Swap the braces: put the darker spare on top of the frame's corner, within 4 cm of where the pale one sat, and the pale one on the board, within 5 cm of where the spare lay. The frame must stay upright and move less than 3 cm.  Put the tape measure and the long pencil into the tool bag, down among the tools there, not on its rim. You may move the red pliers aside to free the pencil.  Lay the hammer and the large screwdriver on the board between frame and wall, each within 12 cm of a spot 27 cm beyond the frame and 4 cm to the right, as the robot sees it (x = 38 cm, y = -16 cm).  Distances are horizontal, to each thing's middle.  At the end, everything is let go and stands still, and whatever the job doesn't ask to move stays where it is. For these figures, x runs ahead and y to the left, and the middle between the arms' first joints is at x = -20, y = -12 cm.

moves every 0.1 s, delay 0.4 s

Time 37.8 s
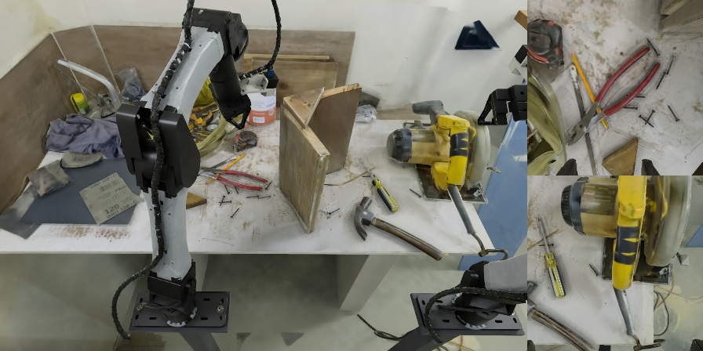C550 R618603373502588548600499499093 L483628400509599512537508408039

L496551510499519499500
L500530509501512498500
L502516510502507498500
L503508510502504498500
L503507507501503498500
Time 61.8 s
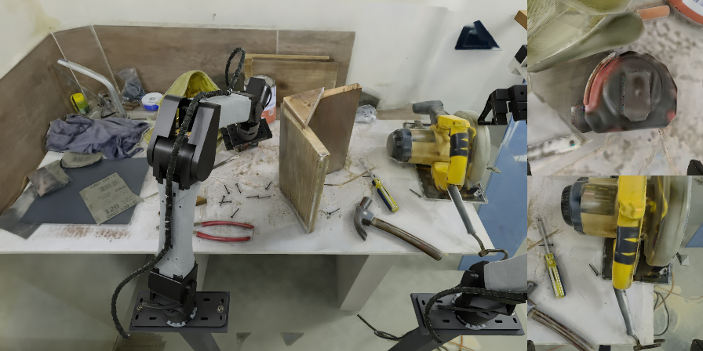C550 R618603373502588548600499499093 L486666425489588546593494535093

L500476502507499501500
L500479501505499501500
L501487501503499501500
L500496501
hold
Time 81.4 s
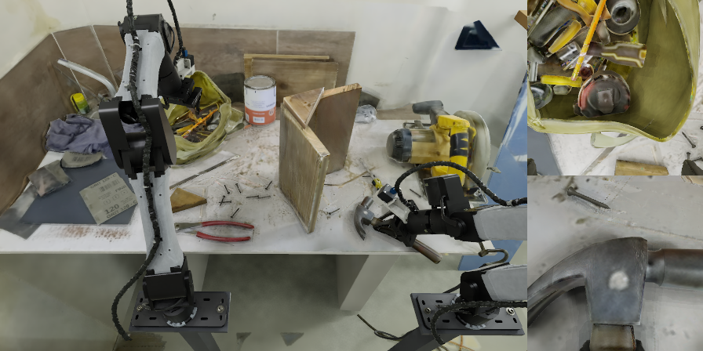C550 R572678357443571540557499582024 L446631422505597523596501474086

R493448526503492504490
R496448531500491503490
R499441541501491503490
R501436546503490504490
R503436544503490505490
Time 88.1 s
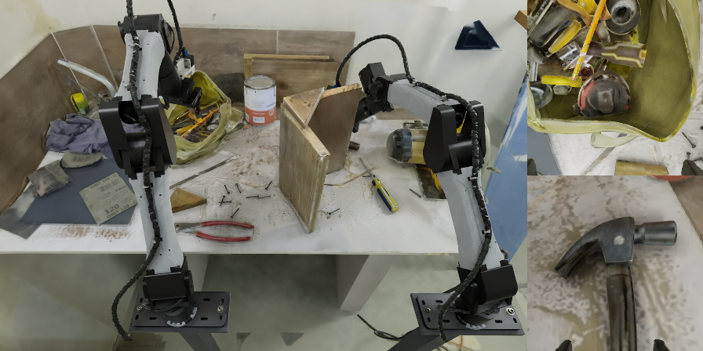C550 R551661435432570520532505594049 L446631422505597523596501474086

R541493444487531486500
R538500442488533484500
R537506442489535483500
R535511441492537482500
R536513443495539482500
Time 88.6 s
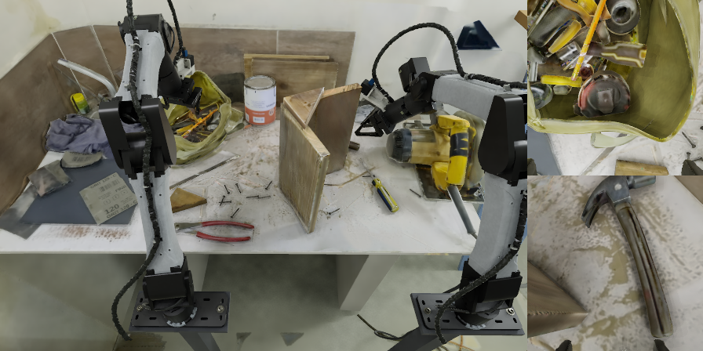C550 R569650415443577528559514579049 L446631422505597523596501474086

R536514446500539483500
R538514450504539485500
R533513457505531488500
R528512464504524490500
R522506482504517492500
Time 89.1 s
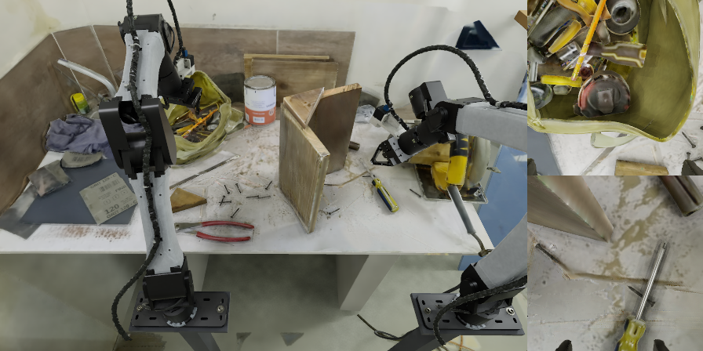C550 R575654391465587534582512556049 L446631422505597523596501474086

R518503494503512493500
R517499501502510494500
R516499502502508494500
R515500500501507494500
R515500500501506494500
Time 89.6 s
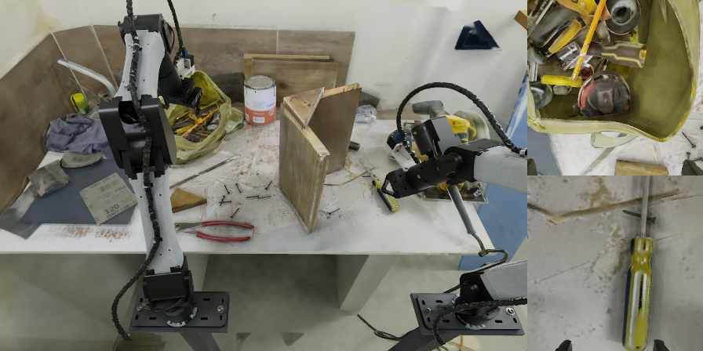C550 R580659374481589542594504534049 L446631422505597523596501474086

R513500499501505494500
R511500498500504496500
R508501497500502497500
R505502497
R502502497
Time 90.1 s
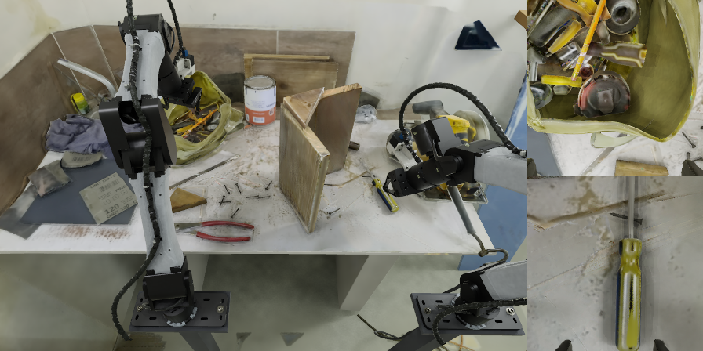C550 R582659375485588545595501530049 L446631422505597523596501474086

R500501498
hold
hold
hold
hold
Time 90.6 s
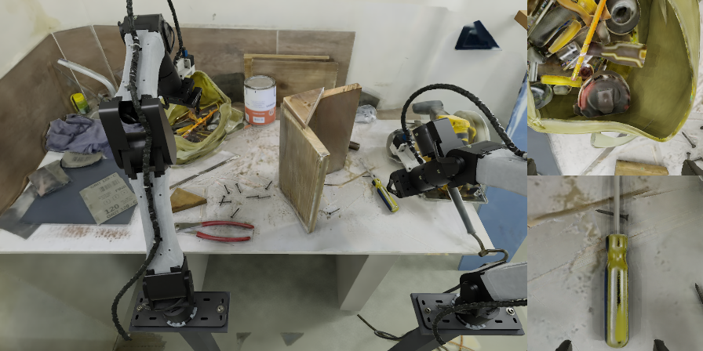C550 R583659375488588545596499528049 L446631422505597523596501474086

R497513509
R495526519502499501500
R493534524503499501500
R493534527504499501500
R493522526506499502500
R493515524506499502500
R494512519505499502500
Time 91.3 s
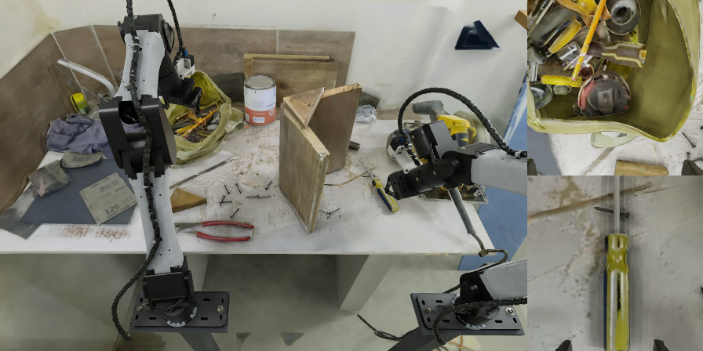C550 R583667376489590543596498528049 L446631422505597523596501474086

R495512516503499501500
R496513512
R497513509501500500500
R497509507
R498506506
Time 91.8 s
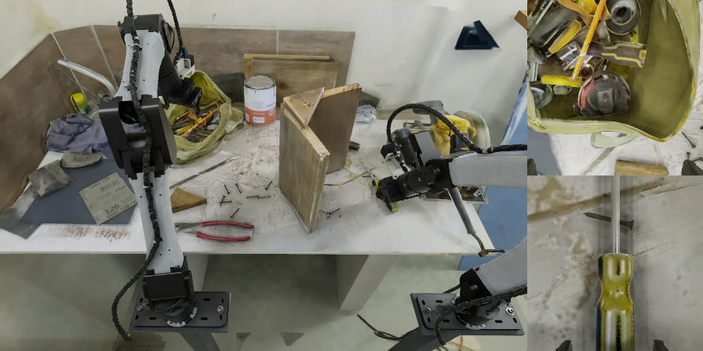C550 R581675381489589544596498528049 L446631422505597523596501474086

R498503505
R499503504
R498503503
R498504503
R499503502
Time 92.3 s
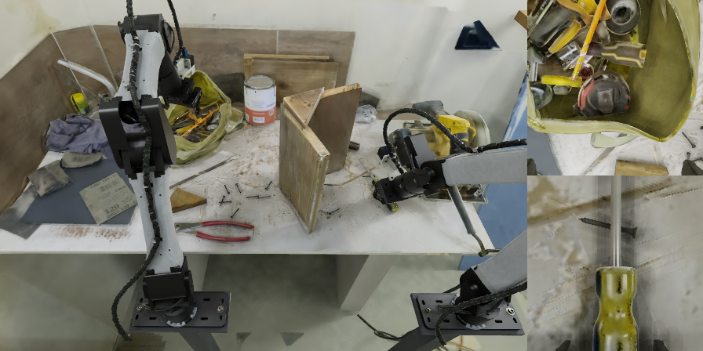C550 R581677383489589544596498528049 L446631422505597523596501474086

R500502502
hold
hold
hold
hold
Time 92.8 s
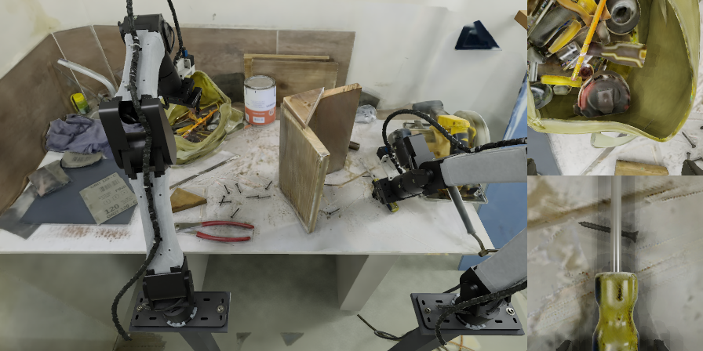C550 R581678383488589545596498528049 L446631422505597523596501474086

hold
R500500499499500500460
R500500499499500500460
R500500499499500500470
R500500499499500500478
R500500499499500500478
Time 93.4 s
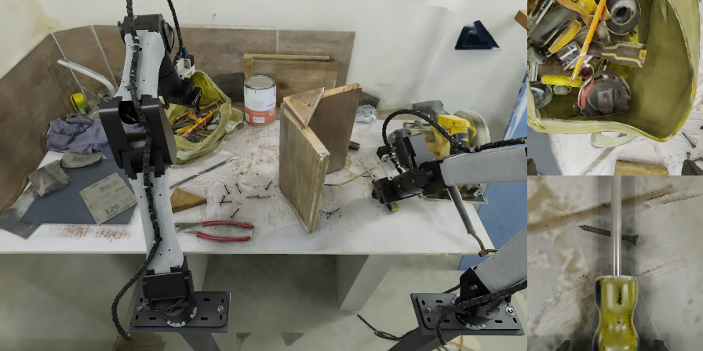C550 R581678384488588545596498528030 L446631422505597523596501474086

R500500499499500500478
R499482500500499500490
R499464501500498501490
R496456504498489500490
R493452510498480500490
R492446519499469500490
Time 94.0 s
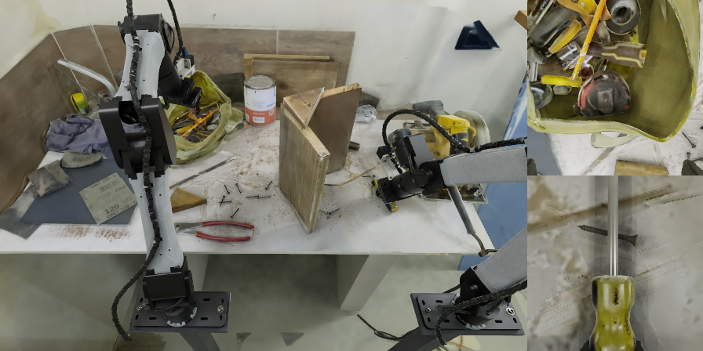C550 R581678384489588545596498528024 L446631422505597523596501474086

R491443520499461500490
R492440525502458501490
R492439526504458502490
R491444530506460503490
R489448534508462503490
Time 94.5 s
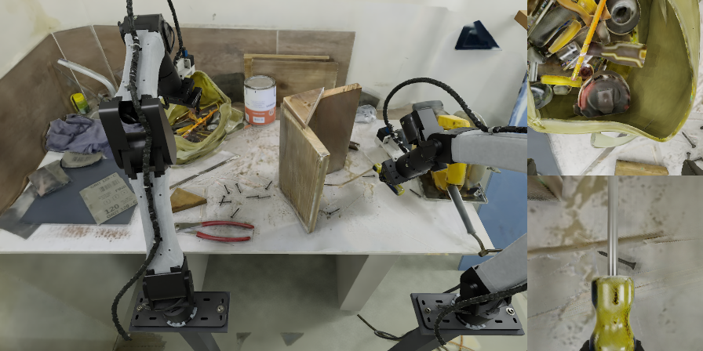C550 R580662389482590540590498544024 L446631422505597523596501474086

R480463544510466502490
R473475551510469501490
R468493557511475500490
R466505561511479499490
R463515560513482499490
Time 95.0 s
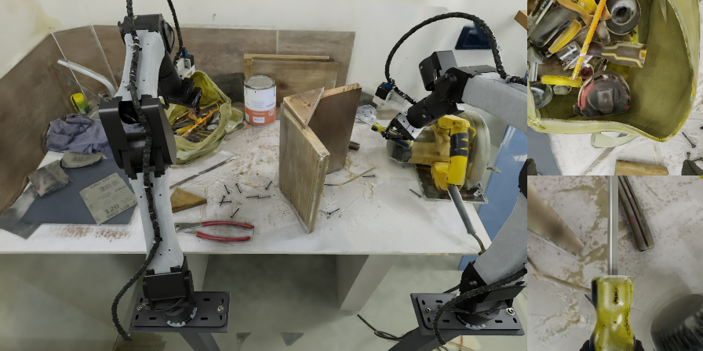C550 R580639409463586536560492579024 L446631422505597523596501474086

R462518563515483499490
R465525560516485498490
R466529560517487498490
R469532552516489498490
R471532546516490498490
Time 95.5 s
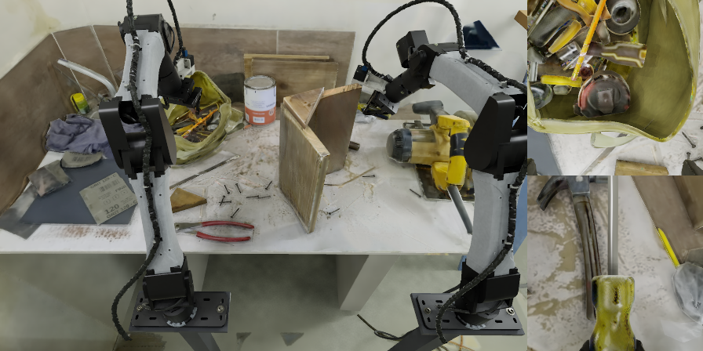C550 R570645435458583536540481590024 L446631422505597523596501474086

R477527534513492499490
R482521527512494499490
R489515518509496500490
R493512513507498500490
R495509510506499501490
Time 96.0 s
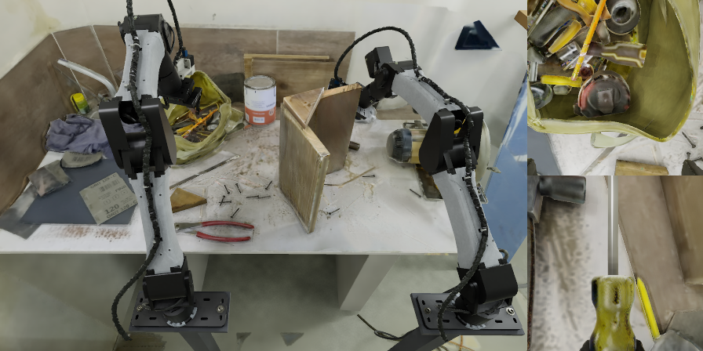C550 R560665453455580541527469591024 L446631422505597523596501474086

R496512507504499501490
R497511505503499500490
R498506505503499501490
R498503505503499501490
R498503504
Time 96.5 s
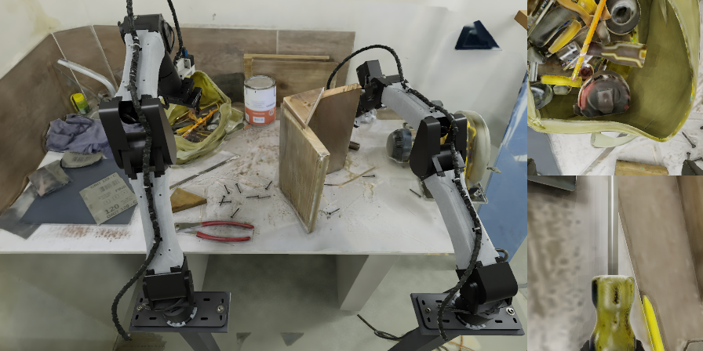C550 R559675455455580541525467591024 L446631422505597523596501474086

R497500504503499501490
R497499504503499501490
R497500504503499501490
R498500503
R498499502
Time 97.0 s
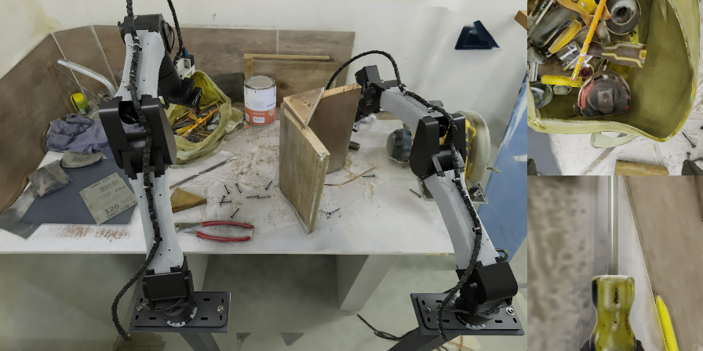C550 R559677455455580541525467591024 L446631422505597523596501474086

hold
hold
hold
hold
hold
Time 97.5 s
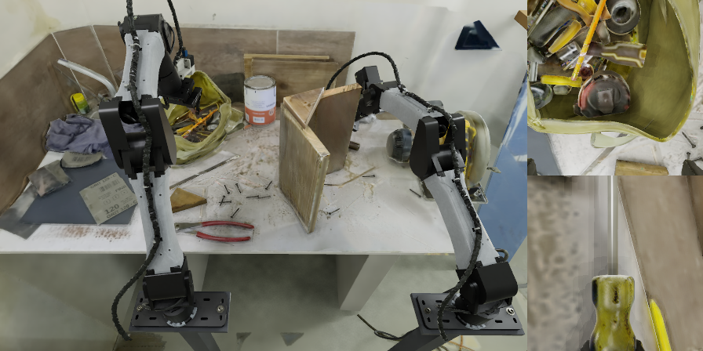C550 R558677456455578543525465590024 L446631422505597523596501474086

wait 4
R499500499499500500522
R499500499499500500522
R503489491498500500519
R508480482496500500500
R508458481498500501500
R507435487503500502500
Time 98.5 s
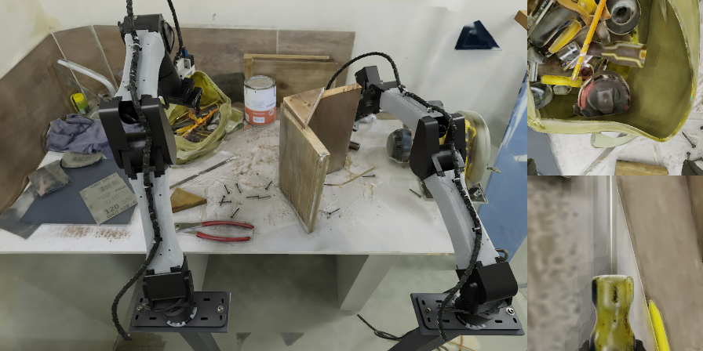C550 R558676457454578544524464590044 L446631422505597523596501474086

R501417501511500503500
R498409510516501504500
R497419515517501504500
R497431515517501503500
R499452509511502502500
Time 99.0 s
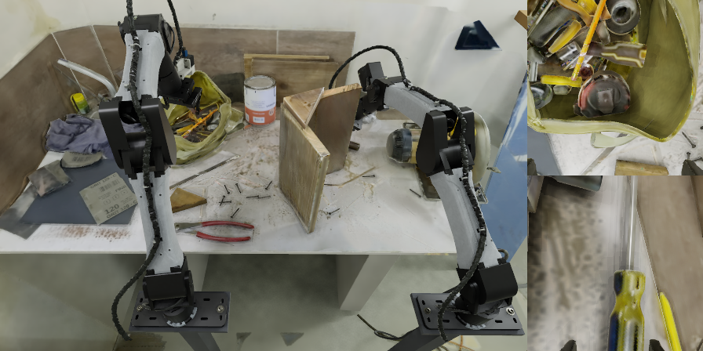C550 R558667451453578541524467591044 L446631422505597523596501474086

R501465506508502501500
R503469506507502501500
R503470506507502501500
R503470505507502500500
R503471505507502500500
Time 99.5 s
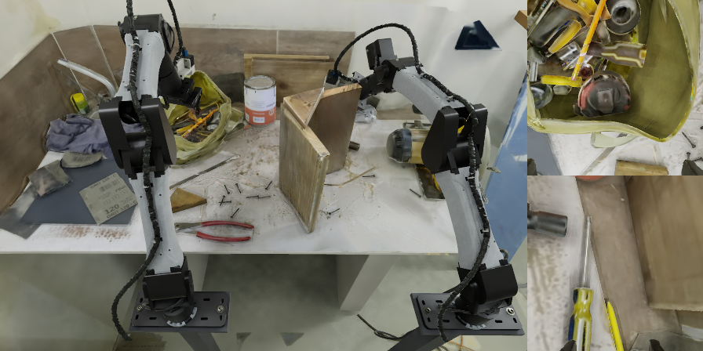C550 R557652455450571549525457587044 L446631422505597523596501474086

R503472505506502500500
R503477504505502500500
R503486503503502500500
R502499499
R502508499
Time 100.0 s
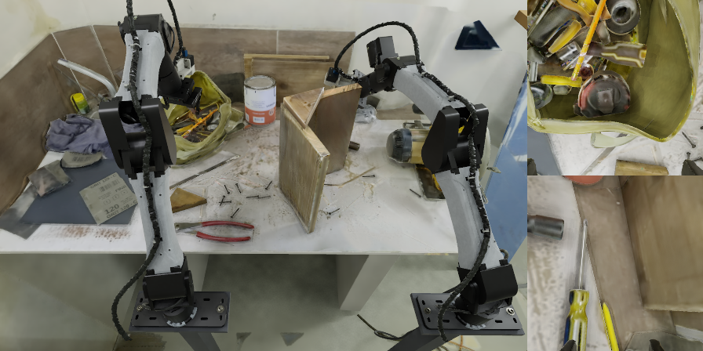C550 R557649456450570551525455586044 L446631422505597523596501474086

R501512500
R501512500
R500510500
R499510499
R500510499
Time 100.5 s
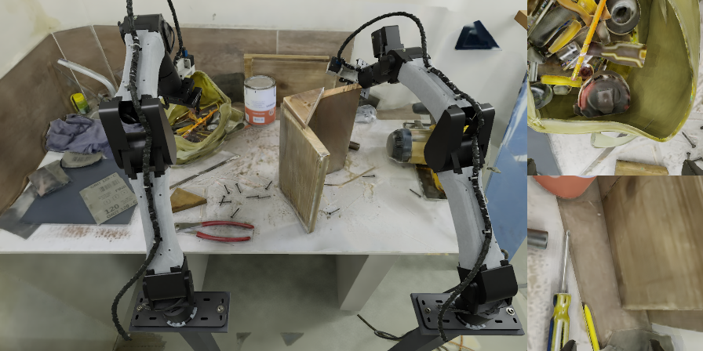C550 R557642457450567556526450583044 L446631422505597523596501474086

R500508500
R500502501
R499500502
R499500502
hold
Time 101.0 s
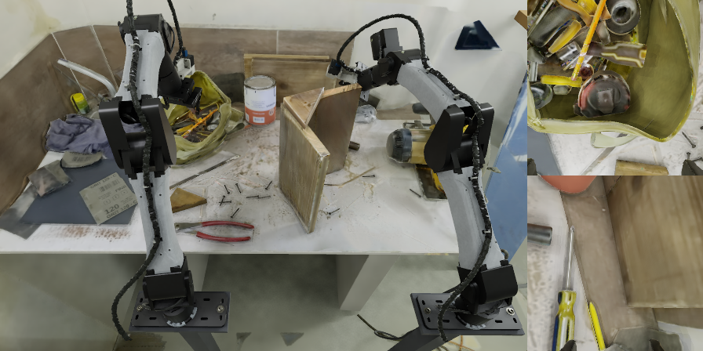C550 R558644456451568554526452584044 L446631422505597523596501474086

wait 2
R500502501
R499504501
R500506500
R500505500
R500503500
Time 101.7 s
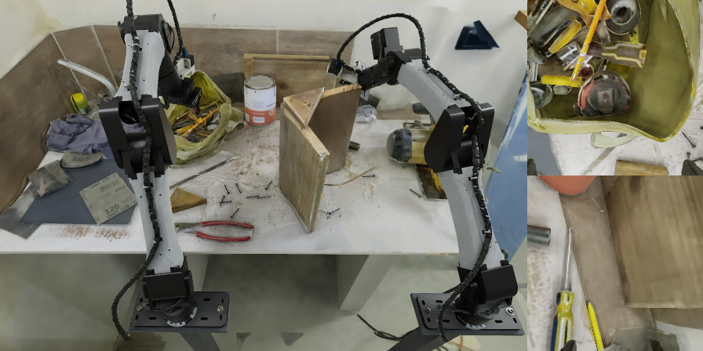C550 R558643456451567555526451583044 L446631422505597523596501474086

R499502499
R500502499
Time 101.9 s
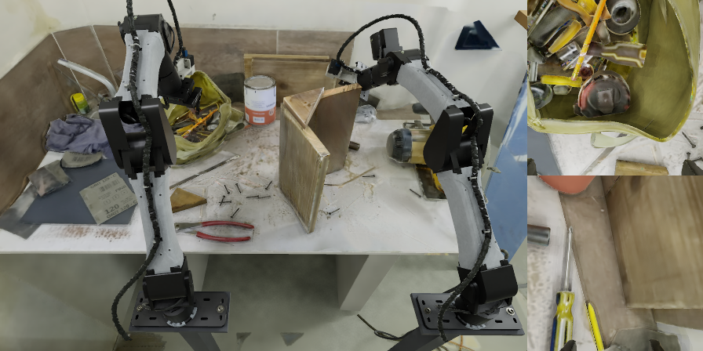C550 R558644457451568555526451583044 L446631422505597523596501474086

done
